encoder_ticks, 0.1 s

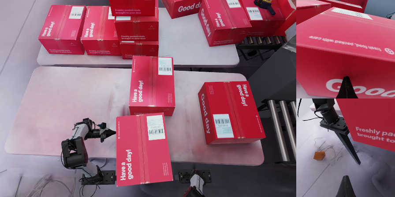R joints 134 117 75 -38 59 103, -168 71 88, 56 66 -50, 56 -74 -36, 0. L joints 13 102 53 -64 74 104, 262 203 131, 10 -96 -26, -97 -15 17, 0. Camera -17 0 1248, 42 -1 -91, -1 -100 1
3573,3380,2898,1620,2724,3220,0,2193,3213,2650,1315,2885,3237,0

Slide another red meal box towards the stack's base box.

3596,3403,2843,1593,2783,3240,0,2143,3223,2653,1286,2893,3229,0
